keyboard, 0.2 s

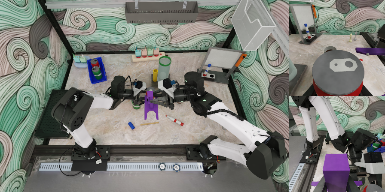R 25 595 338, -98 19 1, 1 1 100, 28. L 17 726 429, 98 18 3, 3 0 -100, 52. Camera 876, -2 86 51, 100 2 0

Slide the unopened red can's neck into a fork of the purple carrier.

R> x28 L> d2 r1 s2 x40
